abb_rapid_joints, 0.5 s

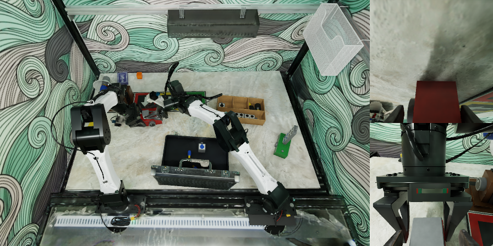R joints 40 157 133 -5 -58 -26, 412 227 90, -19 95 -26, 98 20 0, 55. L joints 6 117 83 -52 30 -97, 397 259 38, 9 -50 -86, 98 19 -1, 57. Camera -136 26 888, 52 2 -85, 1 -100 -2
T_ROB_R: MoveAbsJ [39.7,157.3,132.7,-5.0,-57.9,-26.1], vmax, fine, tool0;
T_ROB_R: g_MoveTo 55.3;
T_ROB_L: MoveAbsJ [5.9,117.4,82.6,-52.1,29.6,-97.0], vmax, fine, tool0;
T_ROB_L: g_MoveTo 57.1;

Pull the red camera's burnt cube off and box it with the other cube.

T_ROB_R: MoveAbsJ [40.1,158.5,133.5,-5.1,-57.6,-25.6], vmax, fine, tool0;
T_ROB_R: g_MoveTo 55.9;
T_ROB_L: MoveAbsJ [5.8,117.3,82.3,-50.7,29.1,-97.2], vmax, fine, tool0;
T_ROB_L: g_MoveTo 57.7;
